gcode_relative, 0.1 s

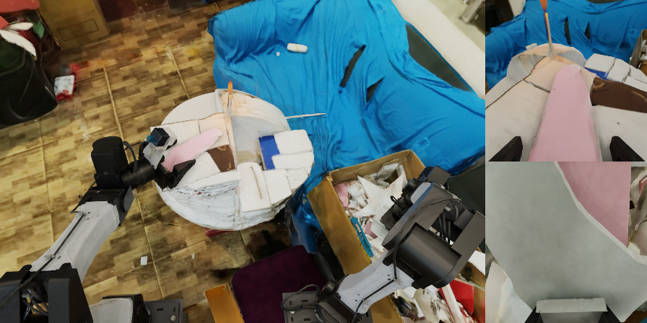R 212 -468 164, 1 -15 -99, -63 77 -12, 44. L 368 107 359, 59 -72 -37, -78 -62 -5, 75. Camera -10 -32 1044, 45 -1 -89, -5 -100 -1

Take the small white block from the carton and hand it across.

T1 G91 G1 X-0.8 Y4.0 Z6.8 A0.6 B0.4 C0.7 S0.0
T2 G91 G1 X-0.4 Y-1.4 Z12.7 A0.2 B0.0 C0.4 S75.0
